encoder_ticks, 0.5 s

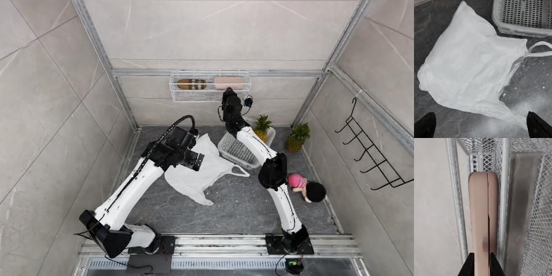R joints 30 140 138 12 33 85, 640 -52 387, 99 -8 14, 14 2 -99, 16. L joints -32 78 88 -65 -5 -6, 287 135 288, 51 -24 -83, -43 -90 0, 93. Camera -120 68 897, 65 0 -76, 0 -100 1
2385,3646,3622,2190,2427,3017,16,1680,2939,3046,1305,1995,1978,93

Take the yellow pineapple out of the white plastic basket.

2390,3419,3229,2336,2431,2970,16,1680,2939,3046,1305,1995,1978,93
